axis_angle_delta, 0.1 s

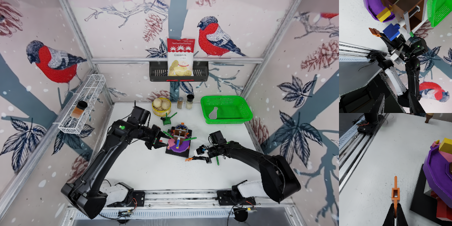R 193 -83 99, -9 85 -52, 98 18 11, 3. L 192 79 313, 4 -79 -61, 68 -43 60, 31. Camera -127 74 901, 65 -1 -76, -1 -100 1

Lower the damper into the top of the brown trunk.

right position: -0.1 0.1 3.5; rotation: -0.01 -0.46 -0.89 6.7; gripper: 0.0
left position: 0.0 0.0 0.0; rotation: -0.76 0.36 -0.54 0.1; gripper: 3.1
